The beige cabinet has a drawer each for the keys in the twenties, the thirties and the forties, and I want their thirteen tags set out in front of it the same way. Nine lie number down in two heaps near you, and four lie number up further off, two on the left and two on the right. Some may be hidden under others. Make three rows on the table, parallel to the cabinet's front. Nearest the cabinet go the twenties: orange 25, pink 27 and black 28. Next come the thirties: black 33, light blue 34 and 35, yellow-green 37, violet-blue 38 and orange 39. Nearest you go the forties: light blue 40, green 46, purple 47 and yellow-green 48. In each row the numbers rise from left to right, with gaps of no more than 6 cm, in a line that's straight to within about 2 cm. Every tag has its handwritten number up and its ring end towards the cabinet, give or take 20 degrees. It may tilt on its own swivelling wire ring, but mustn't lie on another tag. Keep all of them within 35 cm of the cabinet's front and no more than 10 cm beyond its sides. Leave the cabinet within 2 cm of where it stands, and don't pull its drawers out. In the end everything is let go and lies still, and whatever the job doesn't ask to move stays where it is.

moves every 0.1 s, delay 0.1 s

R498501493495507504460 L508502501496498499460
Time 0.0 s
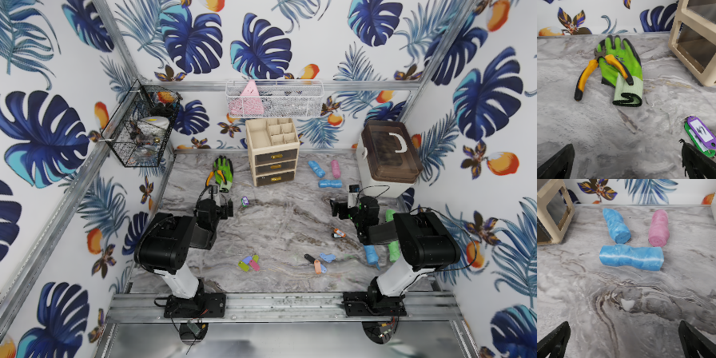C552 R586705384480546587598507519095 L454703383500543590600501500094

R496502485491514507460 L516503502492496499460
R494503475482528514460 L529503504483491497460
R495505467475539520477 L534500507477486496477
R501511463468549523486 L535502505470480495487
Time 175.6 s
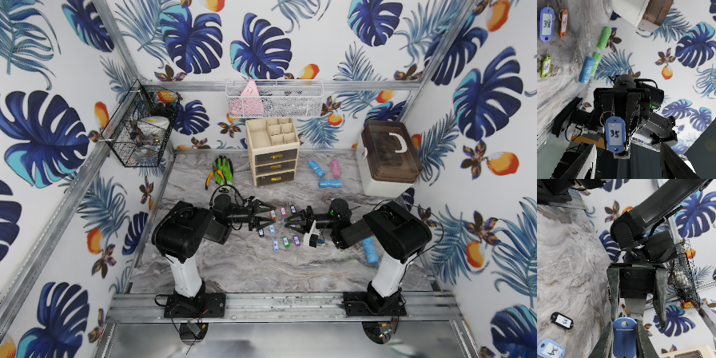C552 R522682343400501495497409541020 L515681351600504503503410543056

R500488502503499503500 L524497496503502498500
R500491503502499502500 L519498500503501498500
R499494502 L516499500
R499497501 L510500500
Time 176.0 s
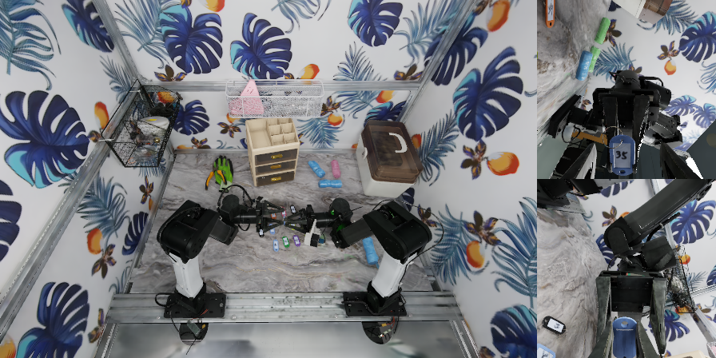C552 R521679343400499493499407538020 L522680350600504501503409542056

L506501499
L503501498
L502501498
L502501497
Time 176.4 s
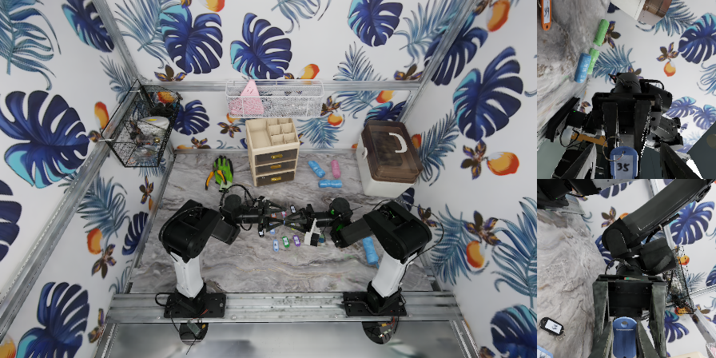C552 R521679343400499493499408538020 L523680351600504502502409542056

L502500497
L502499497
L501498497
L501498498
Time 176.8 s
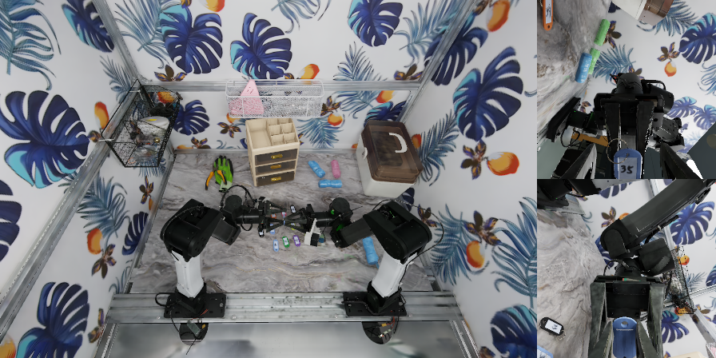C552 R521679343400499493499408538020 L523681350600503502502409541056

hold
hold
hold
hold
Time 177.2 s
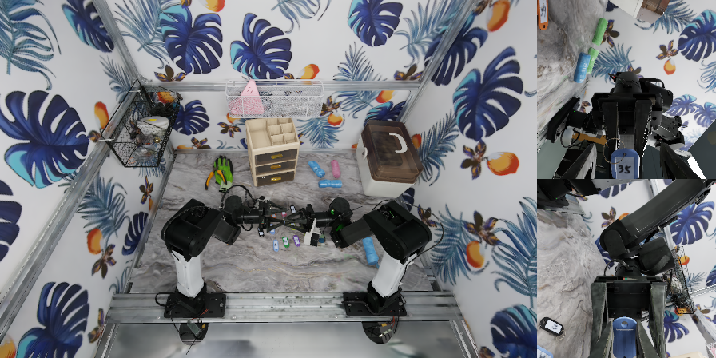C552 R521679343400499493499408538020 L523680350600503501502408540056

hold
L497502499
L494504499
L495504499
L495504499
L496504498
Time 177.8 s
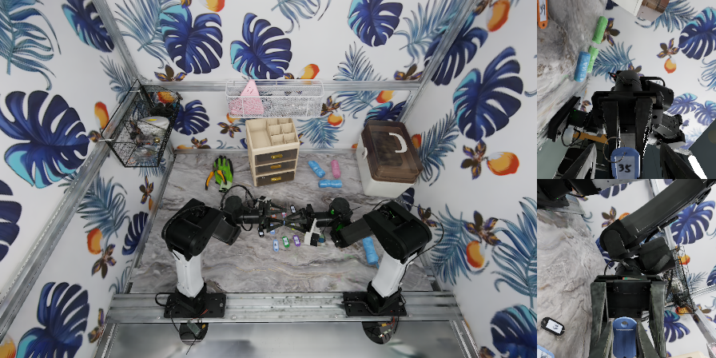C552 R521679343400499493498408539020 L523681350600502500502408540056

L496503499
L496504499
L496504499
L496504499
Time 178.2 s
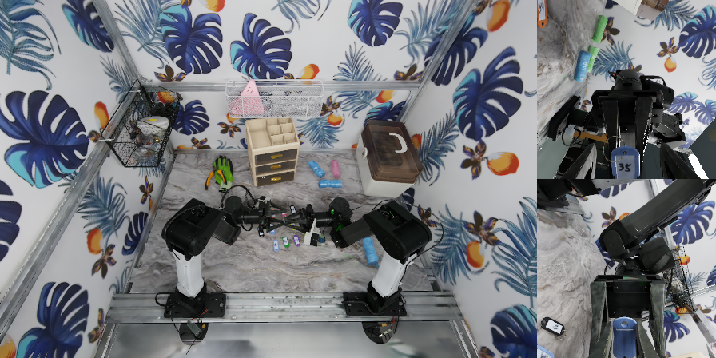C552 R521679343400499493498408539020 L523680349600502500502408539056

L497503500
L498502500
hold
hold
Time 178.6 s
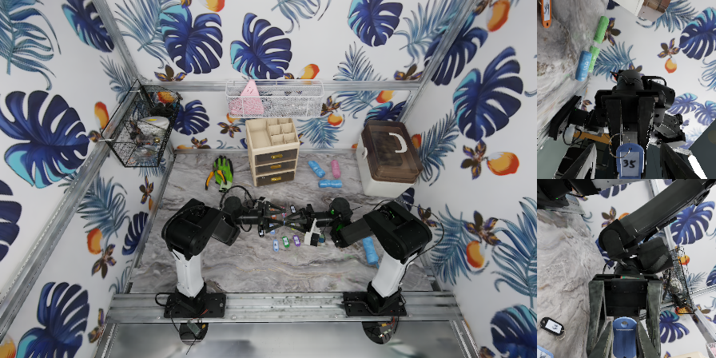C552 R521679343400499493498408538020 L523681349600503500502408540056

L500500500500500500460
L500500501500500500460
L500500501500500500476
L500500501500500500488
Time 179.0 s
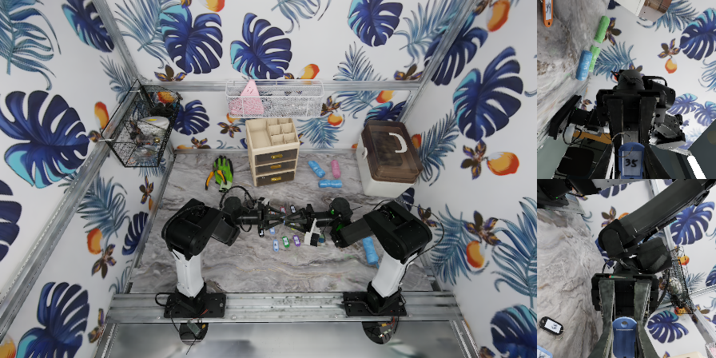C552 R521679343400499493499407538021 L522681349600503500502409541026

L500500501501500500489
L500500501501500500489
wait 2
R501500500500500500514
R501500500500500500513
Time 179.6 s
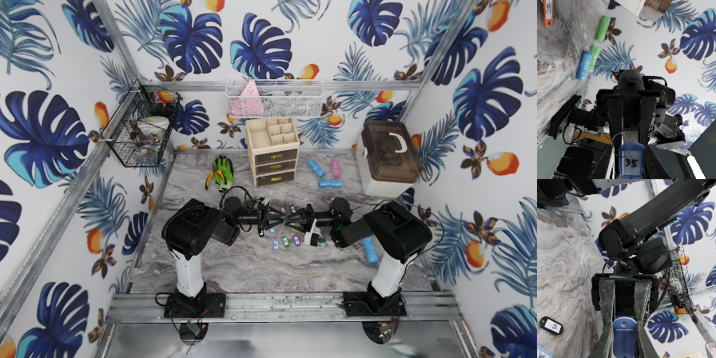C552 R521679343400499493498407538024 L522681349600503500502409541025

R512500500498502500509 L493501502501500502490
R523500501497504500500 L487504503500500504490
R536502501486515497500 L488509504500500510490
R541506498476523494500 L493510502502501515491
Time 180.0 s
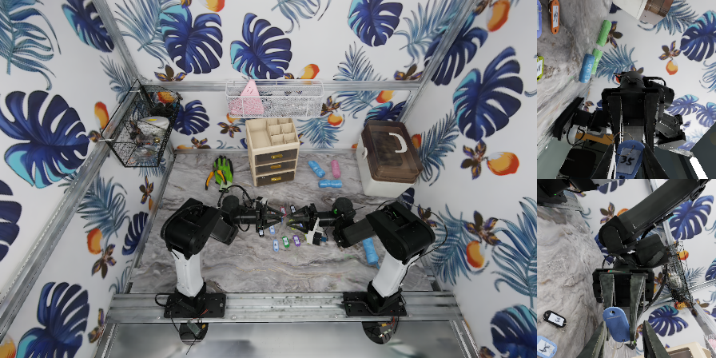C552 R527678344400500500500409542033 L519684351600506502505409541024

R540511496466531492500 L499511501504502522490
R539518502459537491500 L502516503504502527490
R538528506452542489500 L502529503503501538490
R539538508447544488500 L501541502502499547490
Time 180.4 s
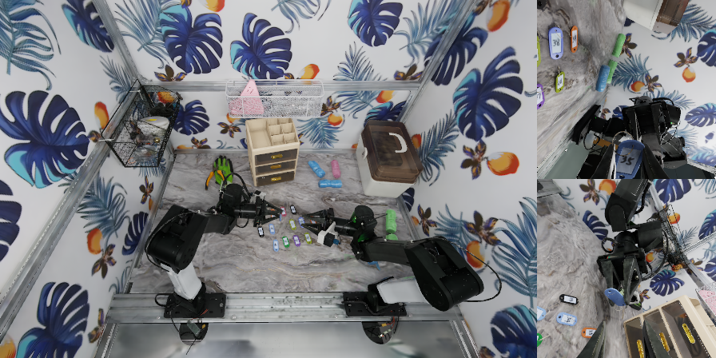C552 R539673342405507529513421561033 L519684356597526503523408532024

R541546507443546487500 L501548497503500557490
R542554504440547487500 L498549496505500564490
R543552502441547486500 L491553496505499568490
R546546500443548486500 L483560496504497571490
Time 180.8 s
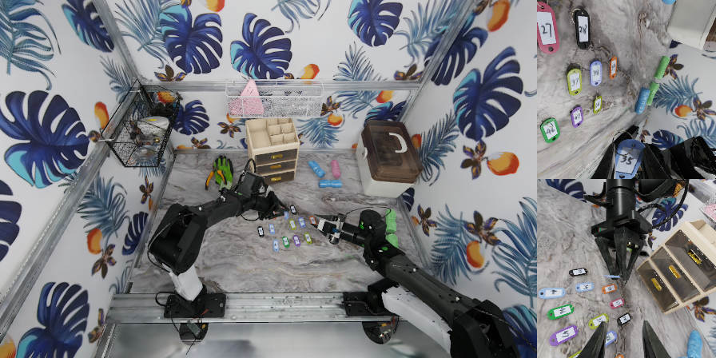C552 R549677344425535557538453580033 L527691360573568507565428524024

R549543497445548486500 L476560497505495571490
R551540493447548485500 L473554499507495570490
R552537490449547485500 L470545500507495559490
R552534487451546486500 L469538500506495548490
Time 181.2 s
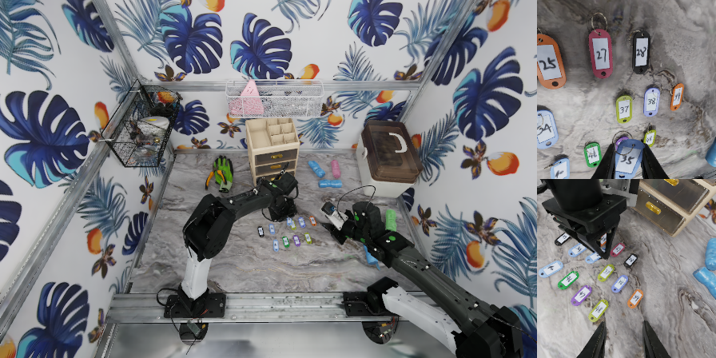C552 R561683346458571557569485570033 L529708362522597512595476520024

R553531484454544487500 L467530498504495533490
R554526482457542487500 L472522497503495521490
R545519483466533489500 L479514497502496513490
R535516483473525492500 L484512496501497509490
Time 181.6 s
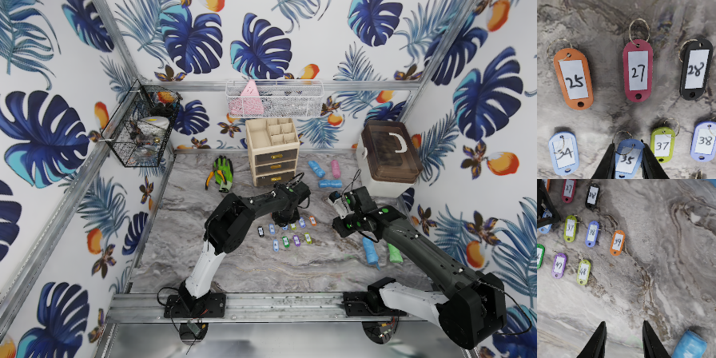C552 R574690346486594532592500539033 L524717362500599514598497521024

R522512483482514494500 L487510494500497508490
R513507488489507496500 L488509494500498507490
R506504492494502497500 L489505494500498506490
R504503496496501498500 L489504494500498506490
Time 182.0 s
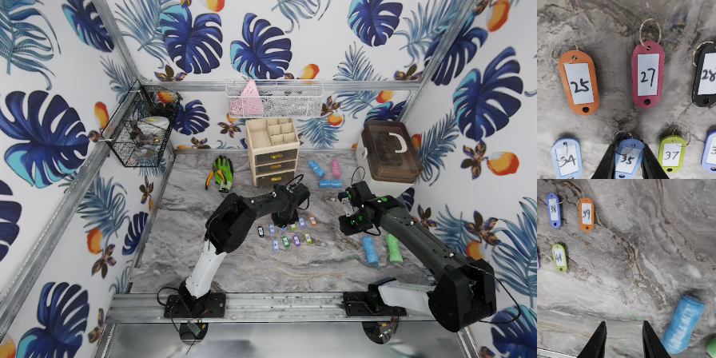C552 R579692342493597521596501527033 L524719362498599515598499521024

R502503498497500498500 L489503494500498506490
R502503499497500498500 L490502494500498506490
R502502499498499498500 L491502494500498505490
R502501499 L494501495500499504490
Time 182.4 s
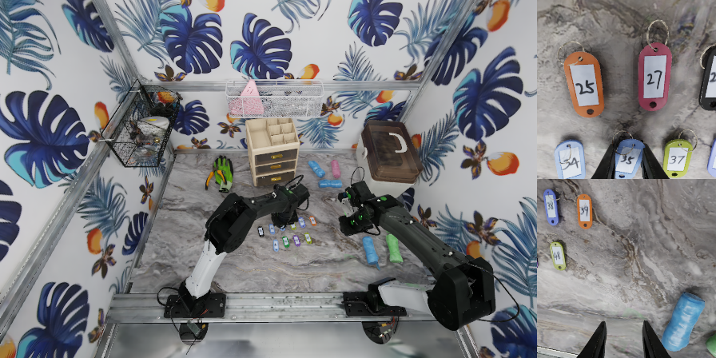C552 R580693342494598519596501527033 L522719362496599516597501523024

L495500495499499503490
L498499497
L499499498
hold
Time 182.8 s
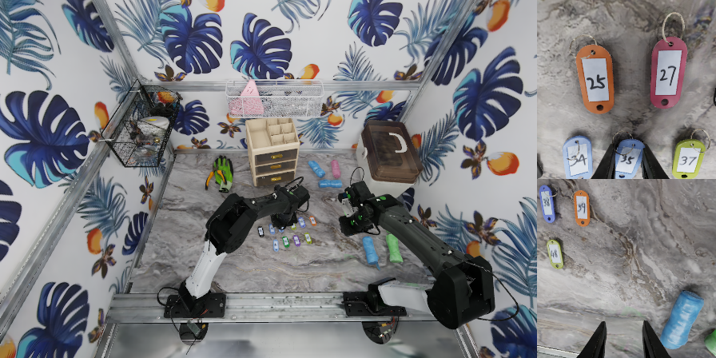C552 R580693342495598519596500527033 L521720361493599515597504524024

L502499500
L502499501
L502499501
L502499501
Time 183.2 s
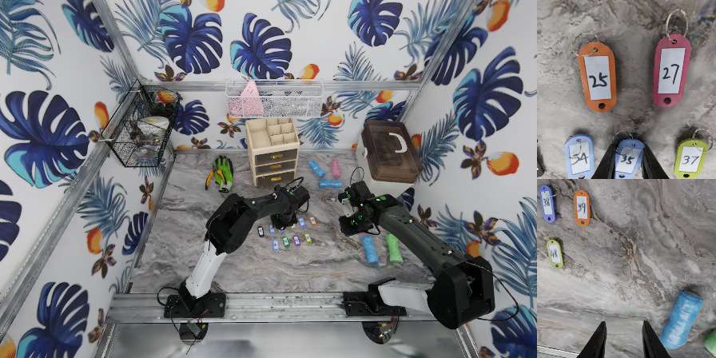C552 R580693342495598519596500527033 L521720361492599514597504524024

L502499501
L502499501
L502499501
L502499501
L502499500501492498490
L501498499501484497490
L501498499501478496490
L500498498501476496490
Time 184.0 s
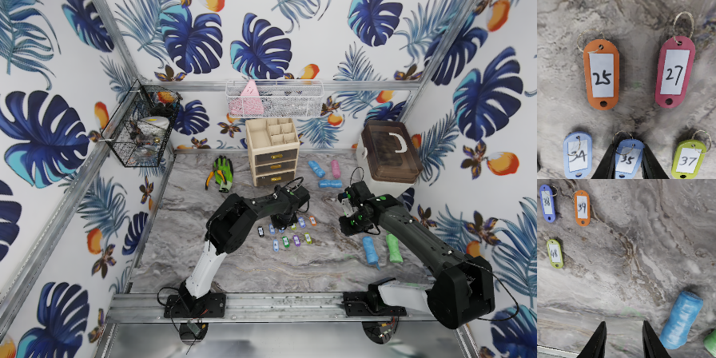C552 R580693342495598519596500527033 L521719360492599514594502534024

L500498499501482497490
L500498499501489498490
L500499499501494499490
L500498499501497499490
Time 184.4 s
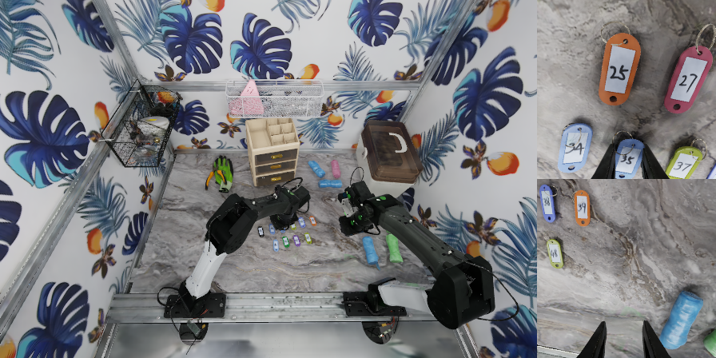C552 R580693342495598519596500527033 L521719360493599514588500547024

L499498500
hold
hold
hold
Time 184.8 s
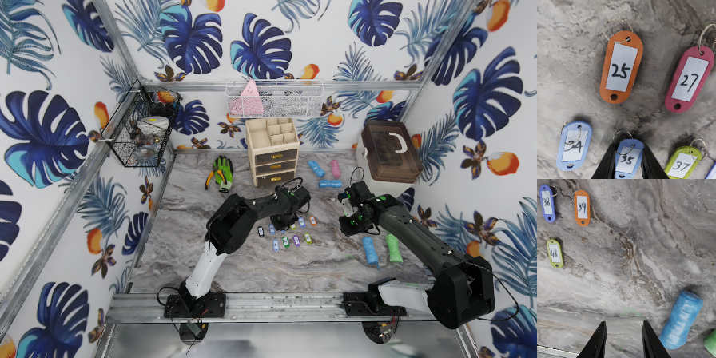C552 R580693342495598519596500527033 L521720360493599514588500548024

L499498500
L499498500
L499498500
L499498500
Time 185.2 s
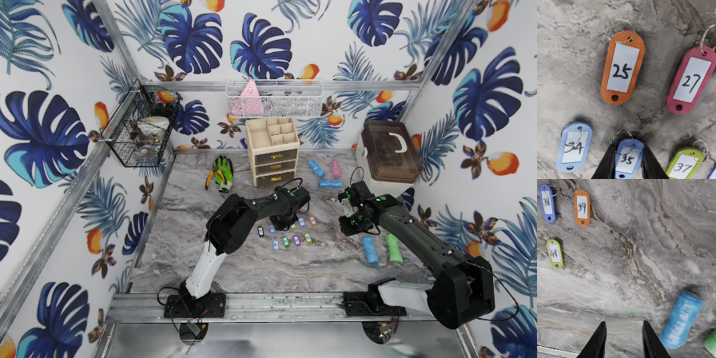C552 R580693342495598519596500527033 L521720360493599515588499548024

L500498500
L500498501
L500498501
L500497501500500500514
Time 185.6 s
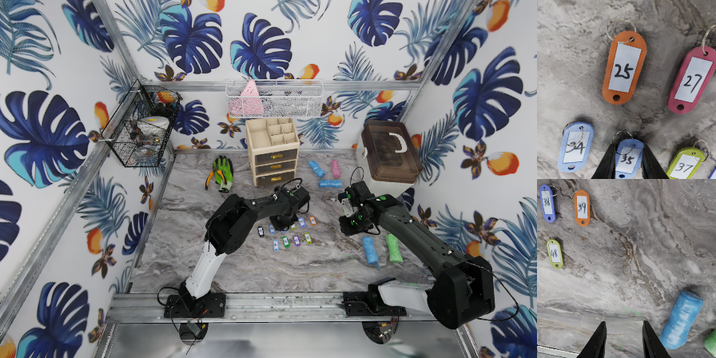C552 R580693342495598519596500527033 L521720360493599515588499548024

L500497501500500500510
L500485501500500500506
L500473501
L482461495500505500500
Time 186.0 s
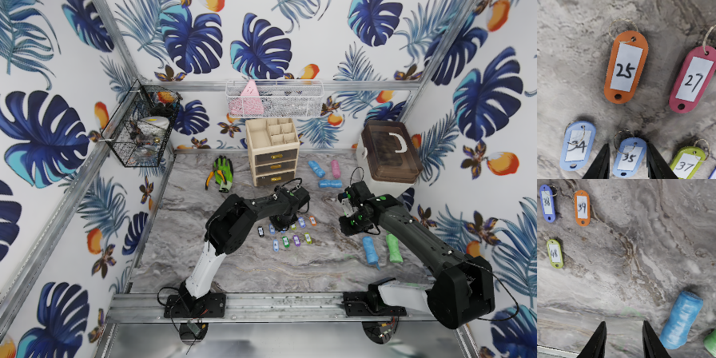C552 R580693342495598519596500527033 L521718360492599514588500548033

L463455490501510500500
L441461482500518502500
L428471480500525503500
L427483480499531504500
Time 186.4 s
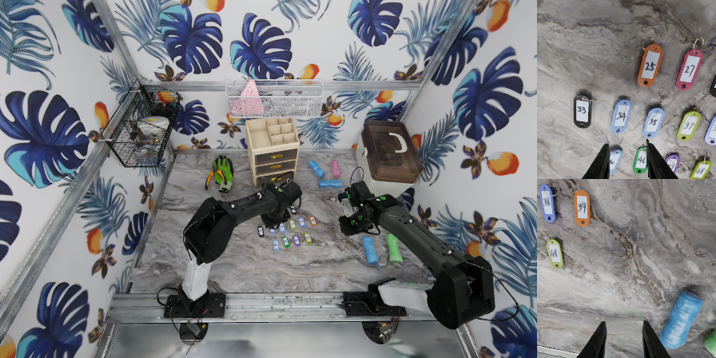C552 R580693342495598519596500527033 L506703355495598518593498538033

L431488480500536504500
L438488482500538502500
L440487483501539501500
L444487484500537501500
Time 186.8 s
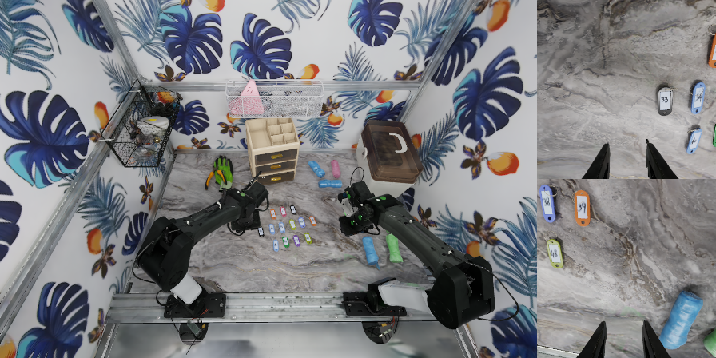C552 R580693342495598519596500527033 L481697347497598520600502510033

L447488483499535501500
L460493484498529501500
L471497485496524501500
L488502489496518500500
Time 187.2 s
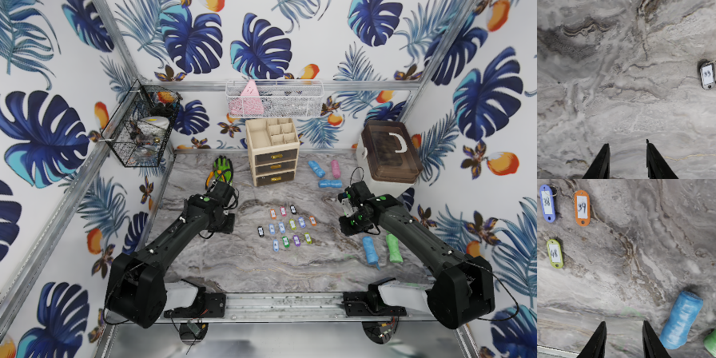C552 R580693342495598519596500527033 L463691343499597523599504487033

L498505493496513499500
L504506496496508498500
L504505498497505498500
L504504499497503498500
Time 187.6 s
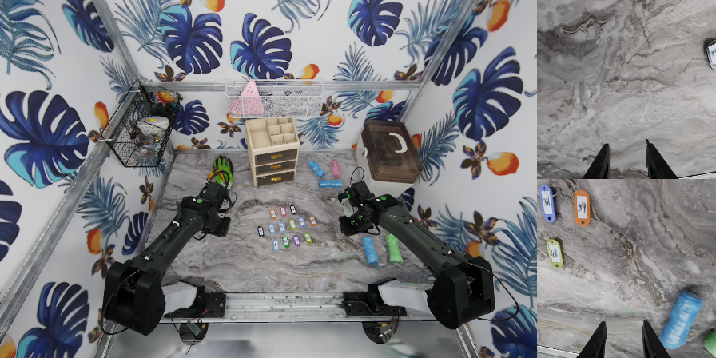C552 R580693342495598519596500527033 L462692341500598521597504477033

L504504500497502498500
L503504500498502498500
L503504500
L502502501
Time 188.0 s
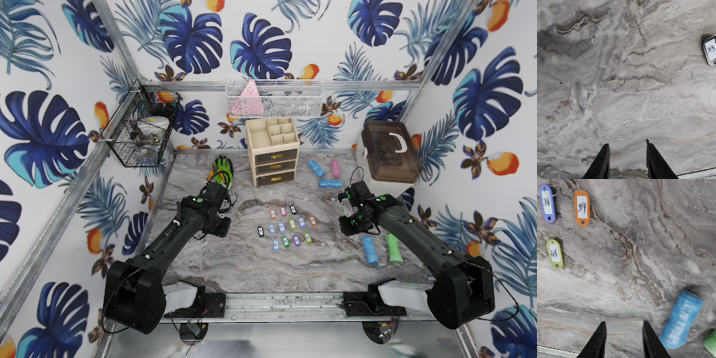C552 R580693342495598519596500527033 L463692341503598519597502475033

L501502501
hold
hold
hold
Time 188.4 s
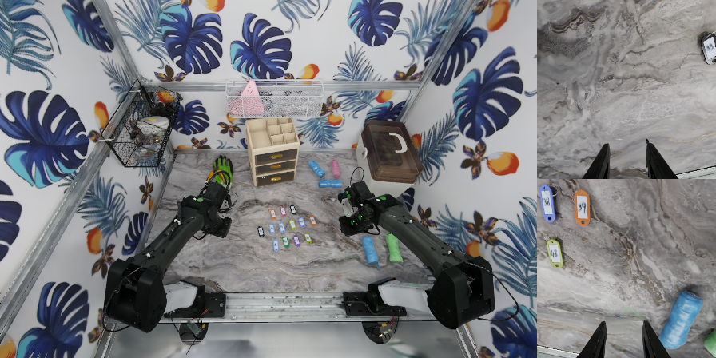C552 R580693342495598519596500527033 L463693341503598519597502475033

hold
hold
hold
hold
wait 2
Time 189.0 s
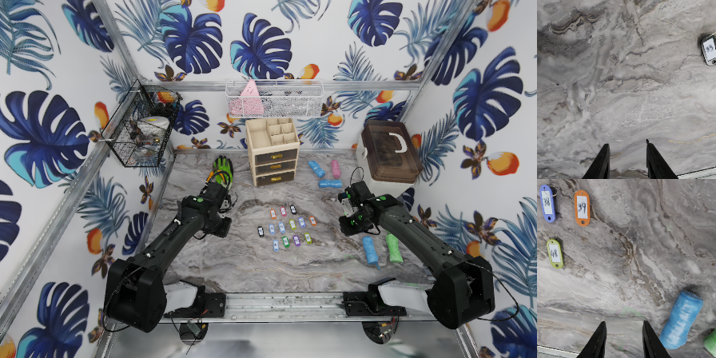C552 R580693342495598519596500527033 L463693341503598519597502475033

hold
hold
hold
hold
